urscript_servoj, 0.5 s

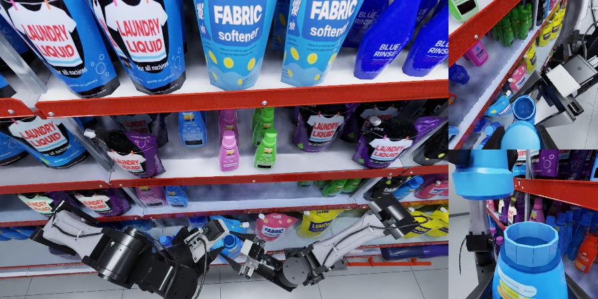R joints 113 56 20 40 53 -4, 10 0 255, 50 87 2, 86 -50 3, 60. L joints -114 70 94 -77 -39 -41, -6 30 358, 39 -68 -62, -87 -50 0, 33. Camera -136 -3 969, 54 1 -84, -3 -100 -3
servoj([1.9684, 0.9856, 0.3532, 0.6983, 0.9284, -0.0774]) # right
rq_move(88) # right
servoj([-1.9976, 1.2305, 1.6348, -1.3371, -0.6829, -0.7159]) # left
rq_move(164) # left

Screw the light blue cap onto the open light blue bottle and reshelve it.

servoj([1.9684, 0.9867, 0.3532, 0.6980, 0.9284, -0.0774]) # right
rq_move(200) # right
servoj([-1.9822, 1.1107, 1.3628, -0.9600, -0.7678, -0.5825]) # left
rq_move(176) # left
